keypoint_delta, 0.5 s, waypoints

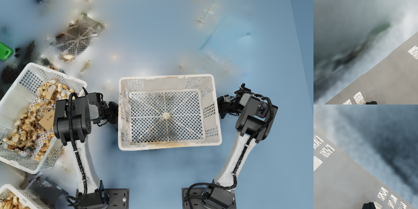R 284 997 369, -74 63 23, 36 66 -66, 0. L -161 996 343, 65 69 33, 29 -62 73, 0. Camera 1059, 1 93 36, 100 -1 0

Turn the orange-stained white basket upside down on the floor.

R492459496487483498484483497 L519462508523479491523481493
